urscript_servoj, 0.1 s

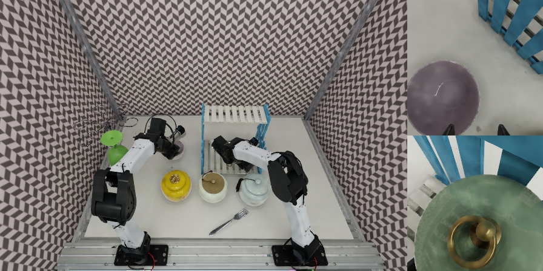R joints 36 126 96 -59 48 91, 414 -148 66, 46 -58 -67, -80 -60 -3, 94. L joints -9 98 76 -38 15 32, 415 200 120, 44 -33 -84, -68 -73 -6, 40. Camera -130 65 882, 64 0 -77, 0 -100 0
servoj([0.6360, 2.1946, 1.6801, -1.0260, 0.8317, 1.5881]) # right
rq_move(2) # right
servoj([-0.1491, 1.7156, 1.3204, -0.6546, 0.2602, 0.5544]) # left
rq_move(147) # left

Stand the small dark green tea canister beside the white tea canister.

servoj([0.6123, 2.1643, 1.6499, -1.0434, 0.8698, 1.5744]) # right
rq_move(0) # right
